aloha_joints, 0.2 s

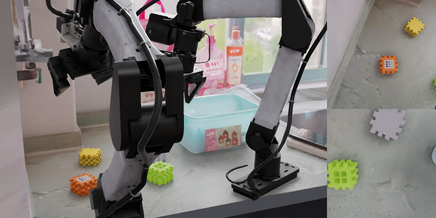R joints 26 75 71 -76 4 20, 219 -135 184, 18 2 -98, 10 -100 0, 92. L joints -23 48 71 -73 -8 -16, 193 175 292, 66 -13 -74, -10 -99 8, 92. Camera -646 738 558, 69 -66 -30, -69 -72 0
[-0.405, 0.830, 1.240, -1.267, -0.141, -0.281, 1.00, 0.449, 1.303, 1.231, -1.334, 0.063, 0.348, 1.00]

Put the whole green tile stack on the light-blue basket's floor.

[-0.420, 0.811, 1.302, -1.325, -0.106, -0.307, 1.00, 0.561, 1.361, 1.192, -1.301, 0.081, 0.474, 1.00]
